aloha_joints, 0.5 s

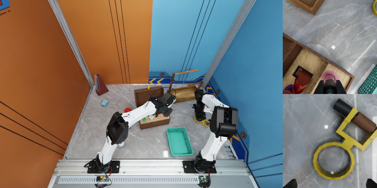R joints -8 110 81 -59 15 88, 350 -395 53, -1 -25 -97, -100 9 -1, 93. L joints -53 121 111 -46 -3 -4, 335 -122 149, 37 -41 -83, -74 -68 1, 17. Camera -127 59 879, 65 1 -76, 0 -100 -1
[-0.932, 2.114, 1.935, -0.803, -0.046, -0.078, 0.19, -0.132, 1.918, 1.409, -1.024, 0.257, 1.528, 0.99]

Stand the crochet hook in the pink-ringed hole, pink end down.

[-0.931, 2.086, 1.851, -0.726, -0.048, -0.077, 0.00, -0.132, 1.918, 1.409, -1.024, 0.258, 1.528, 1.00]
